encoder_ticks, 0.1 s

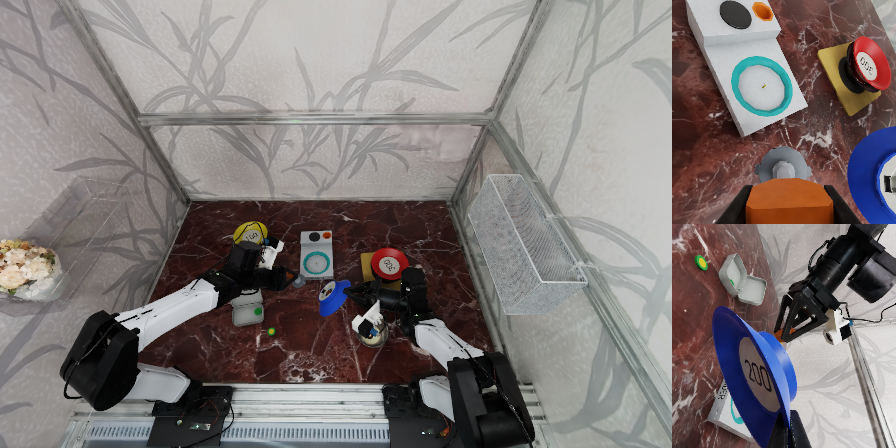R joints 11 70 19 29 -62 -98, 245 -111 167, 28 95 -17, 23 10 97, 3. L joints -29 83 48 -10 19 -22, 313 69 129, 42 -61 -67, -38 -79 48, 44. Camera -107 -85 905, 63 1 -78, 1 -100 -1
2173,2839,2268,2378,1342,937,3,1716,2993,2597,1934,2266,1798,44

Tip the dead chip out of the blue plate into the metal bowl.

2161,2658,2290,2046,1454,1014,0,1724,3066,2651,1846,2172,1935,0
